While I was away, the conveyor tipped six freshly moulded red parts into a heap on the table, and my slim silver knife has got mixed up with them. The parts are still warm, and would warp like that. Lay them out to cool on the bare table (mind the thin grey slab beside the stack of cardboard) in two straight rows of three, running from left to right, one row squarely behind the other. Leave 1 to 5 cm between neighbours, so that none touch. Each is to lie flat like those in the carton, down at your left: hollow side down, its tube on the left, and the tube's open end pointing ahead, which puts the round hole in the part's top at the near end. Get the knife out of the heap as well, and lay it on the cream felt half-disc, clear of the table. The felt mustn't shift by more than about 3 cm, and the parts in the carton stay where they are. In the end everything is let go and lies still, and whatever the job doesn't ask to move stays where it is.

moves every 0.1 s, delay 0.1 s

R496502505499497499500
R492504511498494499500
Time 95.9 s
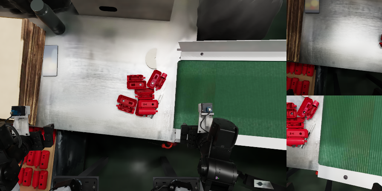C582 R549697250498590544600501502095 L411693248500588548600498502094

R484508521495488497500
R477510529494482496500
R482505522496486496500
R480507519496485496500
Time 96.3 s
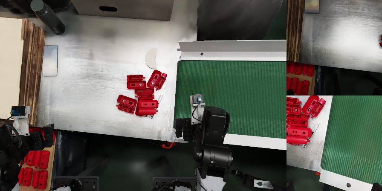C582 R543701257495592538599500514095 L411693248500588548600498502094

R477507519497484496500
R478506518497484496500
R475511519495484496500
R473513520495483495500
